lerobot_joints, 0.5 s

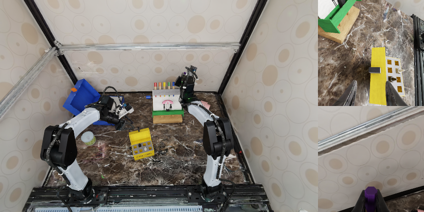R joints 14 110 87 21 18 21, 590 -219 327, 100 -8 -4, -9 -93 -35, 15. L joints -12 102 75 -47 51 44, 335 99 165, 0 -80 -60, -90 -27 35, 44. Camera -127 -55 897, 64 -1 -77, -1 -100 0
{"right_j1.pos": 13.8, "right_j2.pos": 110.3, "right_j3.pos": 86.6, "right_j4.pos": 21.3, "right_j5.pos": 18.4, "right_j6.pos": 21.0, "right_grip.pos": 16, "left_j1.pos": -12.0, "left_j2.pos": 102.4, "left_j3.pos": 75.3, "left_j4.pos": -47.0, "left_j5.pos": 51.5, "left_j6.pos": 43.9, "left_grip.pos": 46}

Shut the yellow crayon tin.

{"right_j1.pos": 13.5, "right_j2.pos": 111.9, "right_j3.pos": 85.6, "right_j4.pos": 23.6, "right_j5.pos": 18.6, "right_j6.pos": 20.7, "right_grip.pos": 0, "left_j1.pos": -11.6, "left_j2.pos": 105.0, "left_j3.pos": 76.5, "left_j4.pos": -50.1, "left_j5.pos": 54.9, "left_j6.pos": 45.5, "left_grip.pos": 48}
